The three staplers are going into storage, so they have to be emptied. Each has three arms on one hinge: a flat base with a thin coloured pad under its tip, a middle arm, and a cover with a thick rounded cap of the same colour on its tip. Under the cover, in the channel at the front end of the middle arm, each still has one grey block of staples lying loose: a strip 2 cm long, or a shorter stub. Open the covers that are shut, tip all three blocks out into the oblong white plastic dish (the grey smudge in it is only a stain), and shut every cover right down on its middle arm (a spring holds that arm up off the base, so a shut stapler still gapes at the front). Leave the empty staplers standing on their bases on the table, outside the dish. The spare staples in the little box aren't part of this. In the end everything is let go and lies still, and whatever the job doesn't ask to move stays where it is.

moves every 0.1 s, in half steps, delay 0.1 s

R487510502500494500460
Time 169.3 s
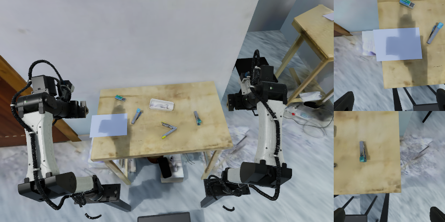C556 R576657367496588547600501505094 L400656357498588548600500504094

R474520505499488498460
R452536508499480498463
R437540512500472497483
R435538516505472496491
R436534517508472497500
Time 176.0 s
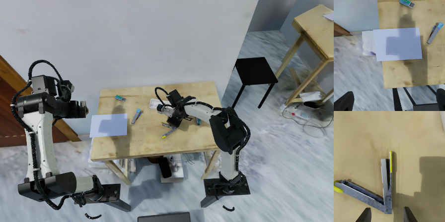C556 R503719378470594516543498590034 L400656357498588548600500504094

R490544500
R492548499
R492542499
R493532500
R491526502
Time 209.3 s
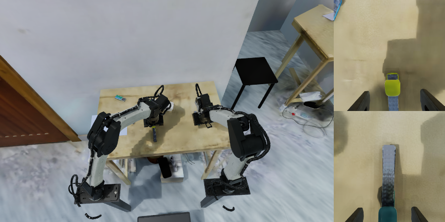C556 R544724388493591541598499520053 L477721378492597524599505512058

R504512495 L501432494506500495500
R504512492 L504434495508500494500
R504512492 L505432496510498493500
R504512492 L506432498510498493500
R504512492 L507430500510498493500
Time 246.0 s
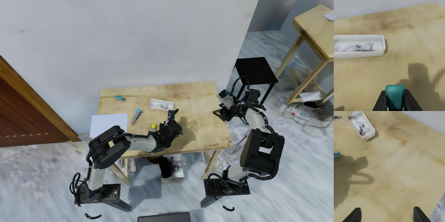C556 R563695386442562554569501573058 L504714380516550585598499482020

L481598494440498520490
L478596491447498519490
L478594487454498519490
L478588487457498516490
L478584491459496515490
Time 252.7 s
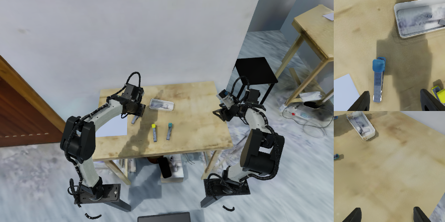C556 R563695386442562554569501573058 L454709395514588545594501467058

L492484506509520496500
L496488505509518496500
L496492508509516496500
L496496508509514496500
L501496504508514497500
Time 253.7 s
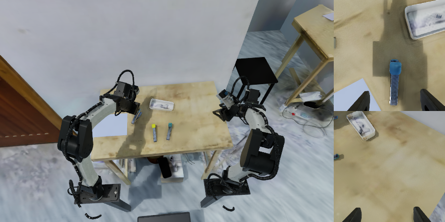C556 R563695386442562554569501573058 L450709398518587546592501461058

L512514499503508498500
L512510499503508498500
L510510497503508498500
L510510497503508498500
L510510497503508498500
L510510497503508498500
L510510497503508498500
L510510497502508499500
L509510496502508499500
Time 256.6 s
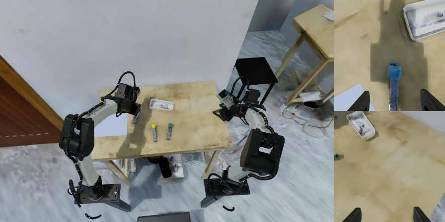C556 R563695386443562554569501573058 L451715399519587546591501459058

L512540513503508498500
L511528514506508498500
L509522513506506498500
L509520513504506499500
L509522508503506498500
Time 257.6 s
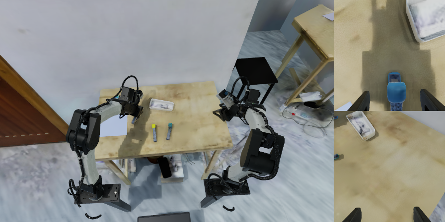C556 R563695386443562554569501573058 L453724402521587545590501457058

L506502505504504499500
L506500505504504499500
L506500505504504499500
L506500505
L505500504
L505500504
L505500504
L505502504
L505500504
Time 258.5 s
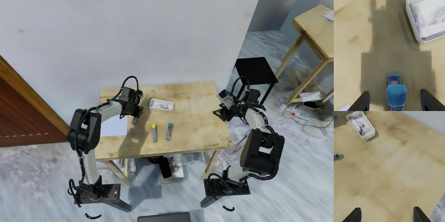C556 R563695386443562554569501573058 L453724403521586546590501457058

L505502504
L506502501
L506502501
L506502501
L504502499
L506502501
L506502501
L506502501
L506502501
L506502501
L504502499
L504502499
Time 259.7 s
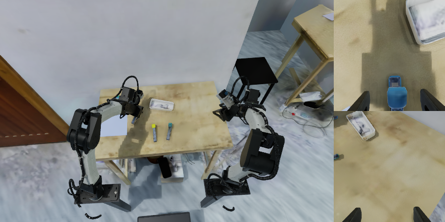C556 R563695386443562554569501573058 L453724403521586547590501456058

L503504498
L503504498
L502504496
L502504496499502498460
L502504496499502498460
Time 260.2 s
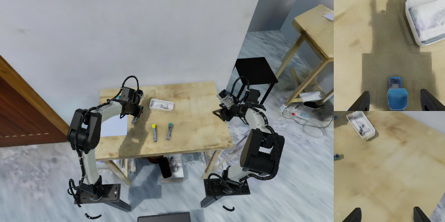C556 R563695386443562554569501573058 L453724404522586547590501456030

L504504495499502498461
L502504496498500501480
L501504494498500501481
L501504494498500501481
L499504496498500501481
L501504494
L501504494
L501502494500500500490
L499502496
L500498493508500494490
L500492493516500491490
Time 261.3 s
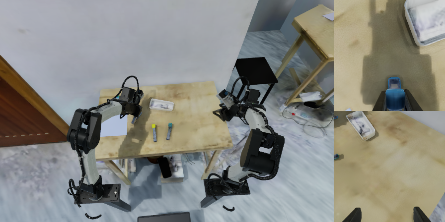C556 R563695386443562554569501573058 L453724404522585547590501455020

L497484490527500485490
L495478486531500482490
L492474486537500480490
L491474484537498480490
L489476486538498477490
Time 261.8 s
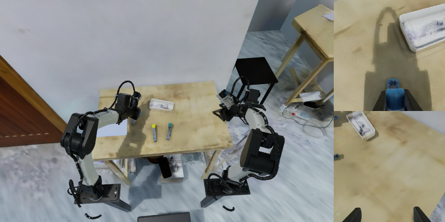C556 R563695386443562554569501573058 L454721402532570564589502454020

L488476484538498477490
L487476485538498477490
L485476483538496477490
L485478483538496477490
L484478482538496477490
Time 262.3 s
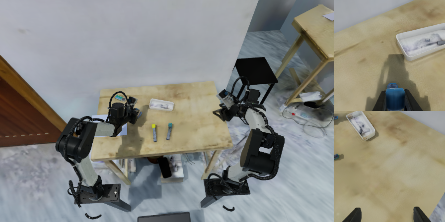C556 R563695386443562554569501573058 L452716399541543581589502454020

L485482483535496477490
L485484486531496477490
L487488489524496482490
L490492490518496484490
L491494492515498487490
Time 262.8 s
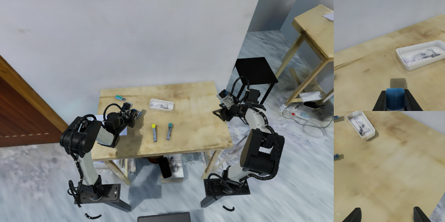C556 R563695386443562554569501573058 L451714397544524587589502455020

L492496493507498490490
L494498495501498492490
L494500495498498494490
L494500495498498494490
L494500495498498494490
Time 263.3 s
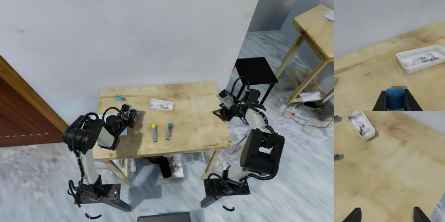C556 R563695386443562554569501573058 L451713397544519588589502455020

L495500496498498494490
L495502496498498494490
L495500496498498494490
L495500496498498494490
L495502496498498494490
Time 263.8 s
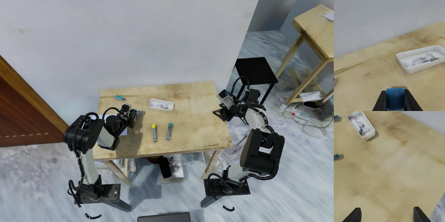C556 R563695386443562554569501573058 L451713397544519588589502455020

L495502496498498494490
L495502496498498494490
L495502496496498495490
L495502496496498495490
L495502496496498495490
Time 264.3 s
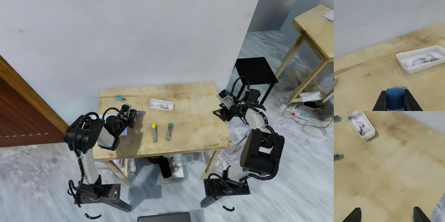C556 R563695386443562554569501573058 L451713397544518588589502455020

L495502496496498495490
L495502496496498495490
L495502496496498495490
L495502496496498495490
L495502496
L498502497
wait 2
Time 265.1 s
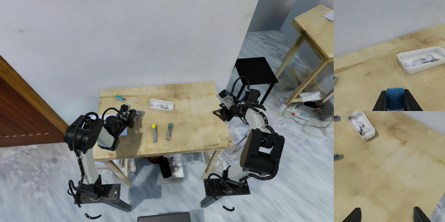C556 R563695386443562554569501573058 L450713397544518588590500456020

hold
L500492497
L502482499
L505466504492504493490
L510448510487506489490
L521434525481512481490
L530424540478518474490
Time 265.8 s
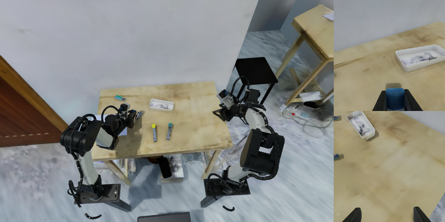C556 R563695386443562554569501573058 L451711397547525585588491454020

L537424550476522468490
L539434543469522465490
L543442538465524463490
L545444537465524463490
L543448538465522463490
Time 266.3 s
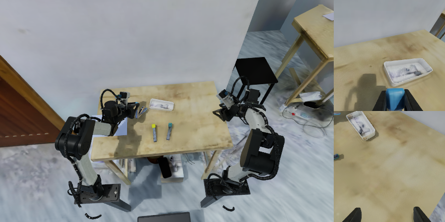C556 R563695386443562554569501573058 L457703406561529573578464449020

L542462536461522464490
L541482535457522465490
L538492532453520467490
L538494532453518467490
L539490529455518466490
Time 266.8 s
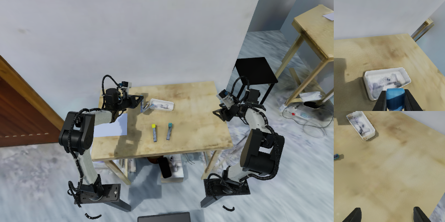C556 R563695386443562554569501573058 L463702413573532560565439454020

L537492530455518466490
L536494528455516466490
L535498527453516467490
L532500523455514469490
L531504522455514469490
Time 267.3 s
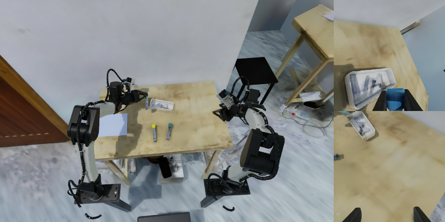C556 R563695386443562554569501573058 L470706419584532544546415474020

L528506521453512470490
L526508518453510470490
L522508516453510470490
L518508511456508470490
L514506509456506470490
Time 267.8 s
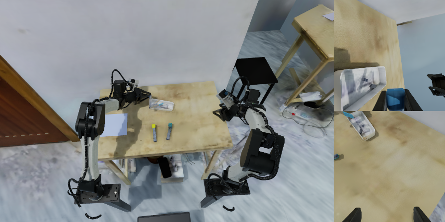C556 R563695386443562554569501573058 L473712421590529534532405497020

L509504506461502471490
L506498508469500471490
L504492509473496470490
L503494508476496471490
L503498500473494473490
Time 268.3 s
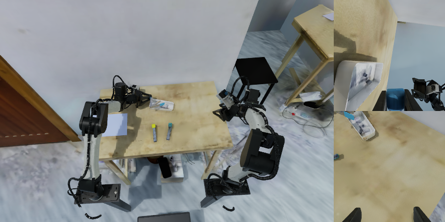C556 R563695386443562554569501573058 L474716421593523530516404524020

L503504498471494474490
L504498495471494477490
L502492496471494477490
L504476495473494477490
L504466495475492476490
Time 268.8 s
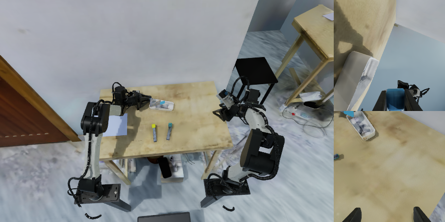C556 R563695386443562554569501573058 L474717420593517532501411545020

L505464496483494480490
L506458501490494483490
L505456506499496488490
L505462506505498494490
L506464508508498497490
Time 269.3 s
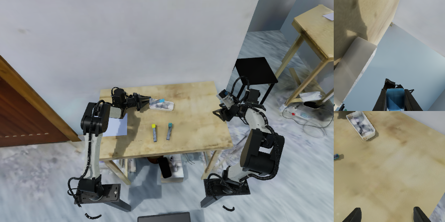C556 R563695386443562554569501573058 L474716419593513533492418556020

L506468508509498498490
L505468506512498499490
L505468506512498499490
L506468508512498499490
L506466508512498499490
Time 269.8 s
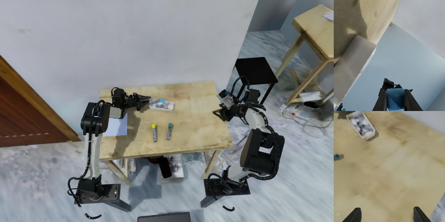C556 R563695386443562554569501573058 L474716418593513533491418557020

L506468508512498499490
L506468508512498499490
L506468508512498499490
L506468508512498499490
L506468508512498499490
L506468508513498501490
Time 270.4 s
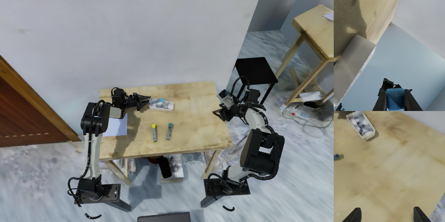C556 R563695386443562554569501573058 L474716419594512533491418557020

L506470508513500501490
L506470508513500501490
L506468508512498499490
L506470508512498499490
L506470508512498499490
L506470508513498501490
L506470508511500502490
L506472508510498500490
L506470508510498500490
L506470508510498500490
L506470508510500500490
L502468506517500503490
L499464506521500505490
L491456504534502512490
L482448503546502518490
L474438502555504524490
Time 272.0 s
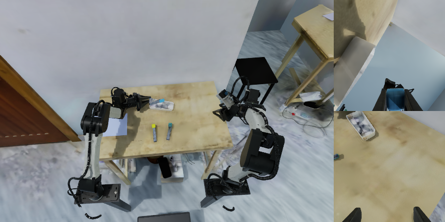C556 R563695386443562554569501573058 L473717418593514533494415552020

L472422499562504527490
L472414496566504529490
L476416491567506530490
L477426489567504533490
L476432488565504534490
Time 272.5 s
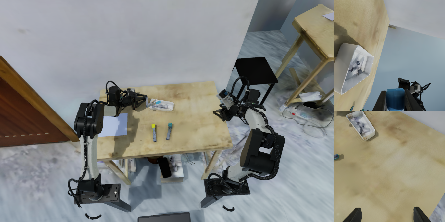C556 R563695386443562554569501573058 L466710417591519537511403522020

L475438486563500535490
L473438487562498537490
L475440486563496538490
L476440488563496538490
L475442486563494538490
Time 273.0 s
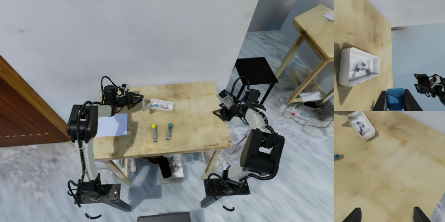C556 R563695386443562554569501573058 L462706413587524542528404497020

L475446486563494538490
L475448483562492541490
L477448485562492541490
L477450485562490541490
L478450487564490543490
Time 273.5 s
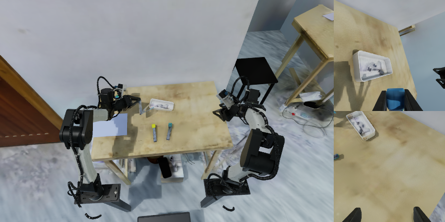C556 R563695386443562554569501573058 L458705408580530552548416475020

L481452487564488543490
L484448489566488543490
L486446491569488543490
L490446490569488543490
L494448489570488545490
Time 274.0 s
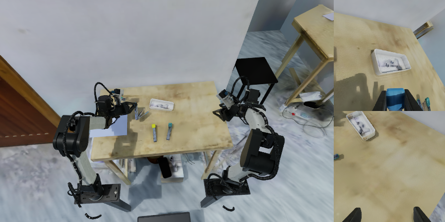C556 R563695386443562554569501573058 L452708402568535564568437462020

L496446491570486545490
L492448493570484545490
L492446496570482545490
L490448497569482543490
L492446499569480543490
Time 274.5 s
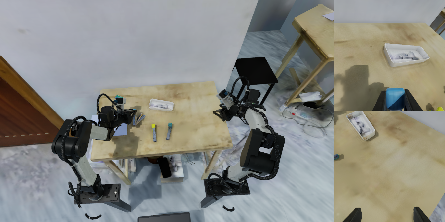C556 R563695386443562554569501573058 L451713395555534576583467455020

L492454503564480540490
L492466506558482534490
L495480516543486528490
L495496521528490521490
L500498527508492521490
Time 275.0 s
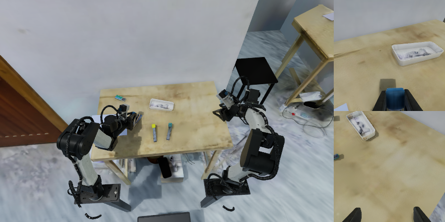C556 R563695386443562554569501573058 L450714393545526586589492456020

L504506529492494523490
L508514534476496528490
L508520531465496531490
L508526524458498531490
L509528518457498532490
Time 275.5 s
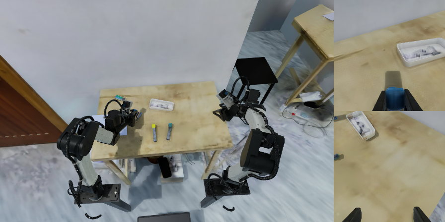C556 R563695386443562554569501573058 L451716399541539582590496457020

L507530512454500532490
L508532507452500533490
L506532501452502533490
L506534501452502533490
L504540499452504533490
